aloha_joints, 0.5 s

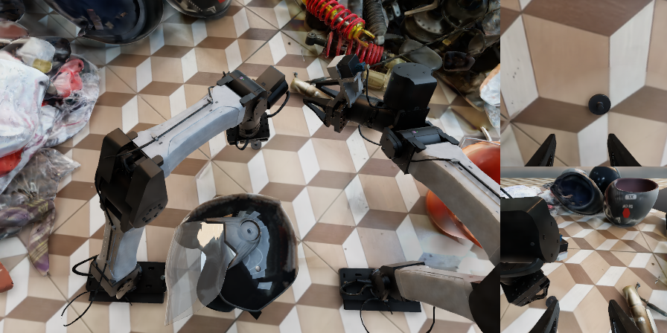R joints 11 86 55 5 -41 -17, 399 -123 221, 55 77 -33, 81 -58 -2, 49. L joints -41 129 111 -68 -6 -49, 359 26 70, 12 2 -99, 14 -99 0, 51. Camera 54 4 725, 32 2 -95, 3 -100 -1
[-0.707, 2.246, 1.946, -1.189, -0.097, -0.854, 0.54, 0.184, 1.508, 0.964, 0.088, -0.713, -0.301, 0.52]

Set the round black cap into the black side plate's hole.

[-0.744, 2.301, 1.977, -1.151, -0.138, -0.891, 0.53, 0.174, 1.507, 0.940, 0.196, -0.743, -0.252, 0.53]
